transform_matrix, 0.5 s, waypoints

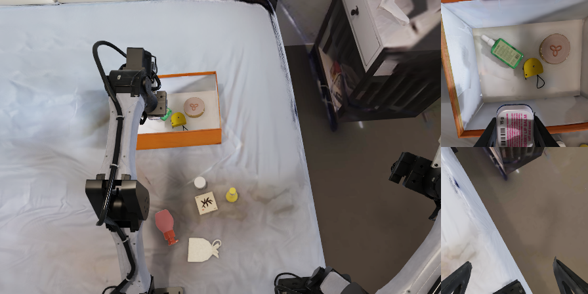R 220 -410 316, 41 -23 -88, -49 -87 0, 92. L 507 187 166, 28 -3 -96, -7 -100 2, 37. Camera 49 26 954, 39 -3 -92, -7 -100 0
right matrix: 0.768 -0.491 0.410 0.220 -0.435 -0.871 -0.230 -0.410 0.470 -0.002 -0.882 0.316; gripper: 0.092
left matrix: 0.957 -0.067 0.284 0.507 -0.060 -0.998 -0.035 0.187 0.285 0.016 -0.958 0.166; gripper: 0.037

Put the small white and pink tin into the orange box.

right matrix: 0.768 -0.491 0.411 0.220 -0.434 -0.871 -0.229 -0.409 0.470 -0.002 -0.883 0.316
left matrix: 0.973 0.005 0.232 0.526 0.006 -1.000 -0.004 0.209 0.232 0.005 -0.973 0.072; gripper: 0.000
